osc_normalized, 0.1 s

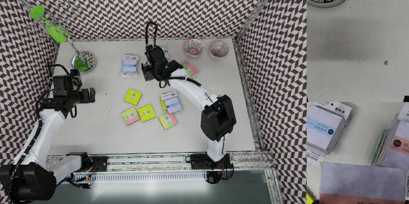R 442 -29 142, 53 22 -82, 36 -93 -2, 77. L 327 305 137, 56 0 -83, 0 -100 0, 94. Camera 3 -25 891, 34 0 -94, -2 -100 0

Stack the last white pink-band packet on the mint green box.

[0.031, -0.015, 0.014, -0.003, 0.015, -0.091, -0.41, 0.000, 0.000, 0.000, 0.000, 0.000, 0.000, -1.00]
